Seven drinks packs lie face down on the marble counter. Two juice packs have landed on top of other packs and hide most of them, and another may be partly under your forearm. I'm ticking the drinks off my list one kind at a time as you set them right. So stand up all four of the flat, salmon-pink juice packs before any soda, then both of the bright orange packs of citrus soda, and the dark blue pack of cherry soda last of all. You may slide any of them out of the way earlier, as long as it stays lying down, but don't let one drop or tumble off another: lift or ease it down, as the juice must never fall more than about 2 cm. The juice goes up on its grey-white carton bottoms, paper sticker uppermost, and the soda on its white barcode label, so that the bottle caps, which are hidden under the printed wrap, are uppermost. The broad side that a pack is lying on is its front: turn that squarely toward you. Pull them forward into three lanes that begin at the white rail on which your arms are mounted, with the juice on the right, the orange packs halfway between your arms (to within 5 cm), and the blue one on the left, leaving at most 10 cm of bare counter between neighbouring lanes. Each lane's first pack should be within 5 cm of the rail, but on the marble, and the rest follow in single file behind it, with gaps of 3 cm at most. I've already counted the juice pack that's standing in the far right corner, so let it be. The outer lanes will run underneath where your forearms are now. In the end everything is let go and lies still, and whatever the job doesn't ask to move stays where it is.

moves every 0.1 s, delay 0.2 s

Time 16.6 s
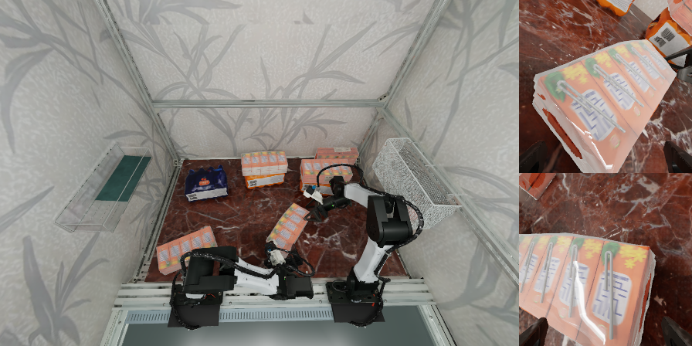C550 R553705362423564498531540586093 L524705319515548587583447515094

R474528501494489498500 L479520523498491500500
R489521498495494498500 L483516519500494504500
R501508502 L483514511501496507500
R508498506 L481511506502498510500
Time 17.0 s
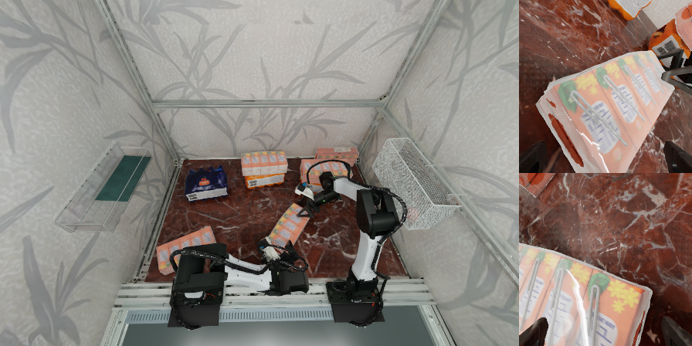C550 R544710365424564488522543588093 L521705322516550585574437523094

R508498505502500497500 L478510505502498512500
R508498505502500497500 L477510505502498512500
R508498505 L476510506502498513500
R508498505 L477509505502498512500
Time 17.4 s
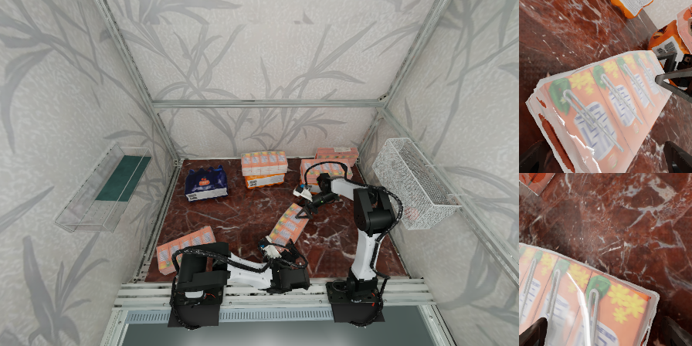C550 R544711365424563486521544587093 L523706323517550585572435524094

R506499503 L480507505502498511500
R504500499 L487503503503499508500
R504500498 L492500502503499505500
R503500498 L495498502502499503500
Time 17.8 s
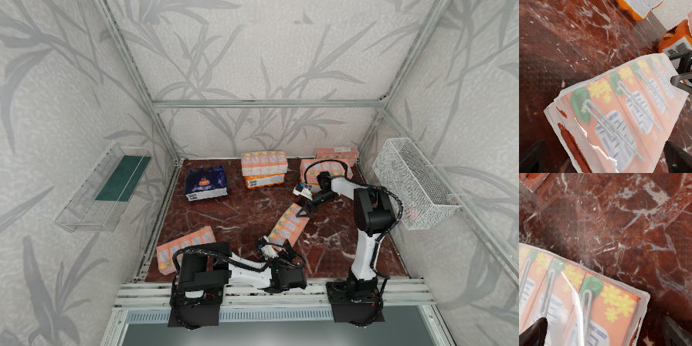C550 R544711366425565488521541589093 L518709324512552585577441525094

R502500499 L498497502
L500497501
L502497501
L502498500
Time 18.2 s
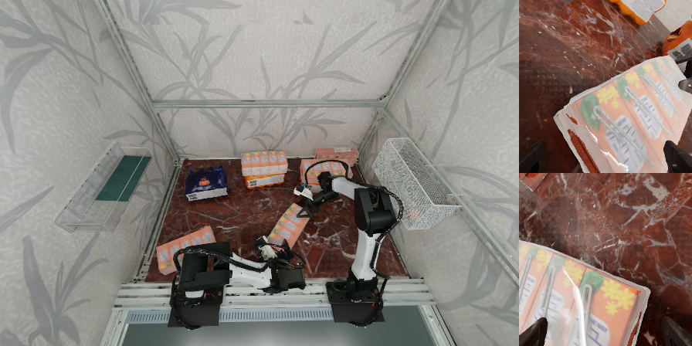C550 R545711366426566487522541588093 L516709324510551585579444525094

L503498500
L503498500
L503498500
L503498500
L503498500
L503498500
L502499500
hold
